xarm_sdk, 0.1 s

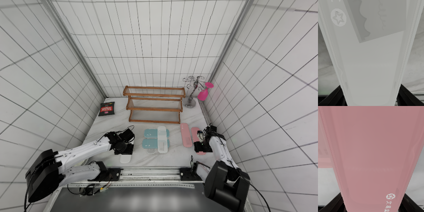R 147 -372 48, 1 -1 -100, 1 -100 1, 72. L 134 178 51, 0 -2 -100, -1 -100 2, 72. Camera -55 -59 791, 65 0 -76, 0 -100 0
right.set_servo_cartesian([146.7, -372.2, 48.1, 179.3, -0.8, 0.4])
right.set_gripper_position(663)
left.set_servo_cartesian([133.8, 177.9, 50.6, 178.9, 0.0, -0.8])
left.set_gripper_position(663)

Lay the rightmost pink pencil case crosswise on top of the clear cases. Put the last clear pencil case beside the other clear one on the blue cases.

right.set_servo_cartesian([156.0, -349.8, 107.7, 179.7, -0.1, 8.2])
right.set_gripper_position(287)
left.set_servo_cartesian([142.1, 151.6, 103.1, 179.8, 0.4, -0.7])
left.set_gripper_position(290)
